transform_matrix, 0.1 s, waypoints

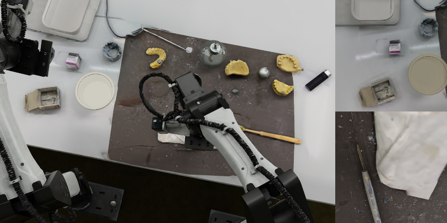R 210 -43 68, -2 -2 -100, 99 12 -2, 29. L 261 339 310, 47 -1 -88, -2 -100 0, 94. Camera 4 -10 1101, 23 5 -97, 22 -98 0
right matrix: -0.121 0.993 -0.016 0.210 0.993 0.121 -0.016 -0.043 -0.014 -0.018 -1.000 0.068; gripper: 0.029
left matrix: 0.881 -0.016 0.473 0.261 -0.015 -1.000 -0.007 0.339 0.473 -0.001 -0.881 0.310; gripper: 0.094

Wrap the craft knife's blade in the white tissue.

right matrix: -0.209 0.978 -0.014 0.200 0.978 0.209 -0.008 -0.060 -0.005 -0.015 -1.000 0.074; gripper: 0.031
left matrix: 0.879 -0.011 0.476 0.261 -0.012 -1.000 0.000 0.339 0.476 -0.006 -0.879 0.309
